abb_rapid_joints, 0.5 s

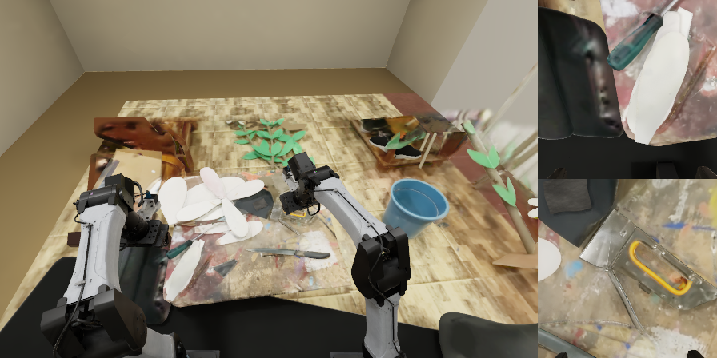R joints 23 118 109 -60 -2 0, 444 -66 146, 32 18 -93, 40 -92 -4, 69. L joints 21 89 88 -82 3 22, 274 356 192, 12 -1 -99, -2 -100 1, 76. Camera -48 12 838, 66 1 -75, 1 -100 0
T_ROB_R: MoveAbsJ [23.0,117.9,109.1,-59.9,-2.0,0.0], vmax, fine, tool0;
T_ROB_R: g_MoveTo 69.4;
T_ROB_L: MoveAbsJ [20.8,89.3,87.5,-82.1,3.2,21.6], vmax, fine, tool0;
T_ROB_L: g_MoveTo 76.4;

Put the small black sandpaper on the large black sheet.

T_ROB_R: MoveAbsJ [18.2,108.4,104.0,-70.3,-0.9,-1.7], vmax, fine, tool0;
T_ROB_R: g_MoveTo 70.2;
T_ROB_L: g_MoveTo 76.2;
